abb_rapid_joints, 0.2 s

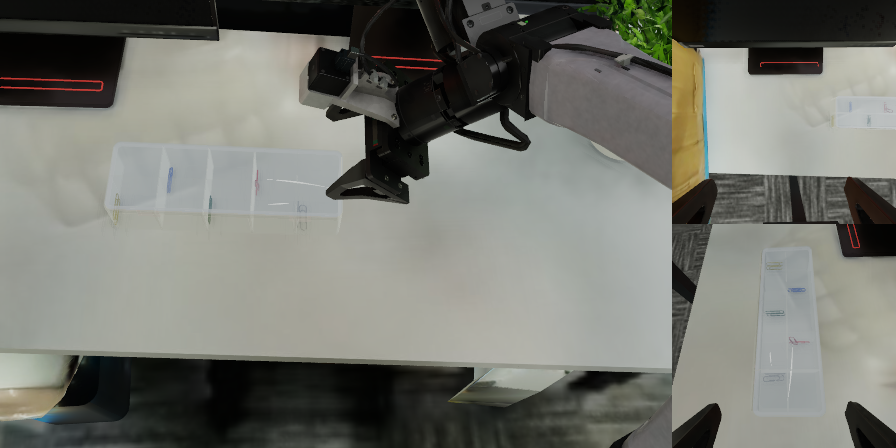R joints 24 106 78 -39 -39 -55, 333 -37 129, 0 70 -71, 100 -4 -4, 91. L joints 12 75 99 -84 7 12, 273 353 328, 50 -1 -87, -2 -100 0, 92. Camera 1 19 705, 40 -8 -91, -3 -100 7
T_ROB_R: MoveAbsJ [24.3,106.2,78.0,-39.3,-38.7,-54.6], vmax, fine, tool0;
T_ROB_R: g_MoveTo 91.4;
T_ROB_L: MoveAbsJ [12.2,75.4,99.4,-84.1,7.2,12.0], vmax, fine, tool0;
T_ROB_L: g_MoveTo 92.0;

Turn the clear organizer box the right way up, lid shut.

T_ROB_R: MoveAbsJ [24.2,105.8,78.8,-40.1,-38.5,-55.4], vmax, fine, tool0;
T_ROB_R: g_MoveTo 92.0;
